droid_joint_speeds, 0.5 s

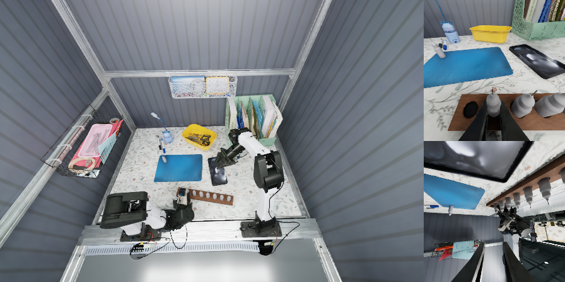R joints 15 111 93 -83 -49 76, 290 -94 164, -33 71 -63, -91 -41 2, 27. L joints -80 98 14 38 -62 -39, 188 83 37, 93 -16 -34, -18 -98 -2, 19. Camera -130 -60 892, 63 -1 -77, -3 -100 -1

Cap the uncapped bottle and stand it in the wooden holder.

[0.00, 0.00, 0.00, 0.00, 0.00, 0.00, 0.70, 0.00, 0.00, 0.00, 0.00, 0.01, -0.01, 0.64]
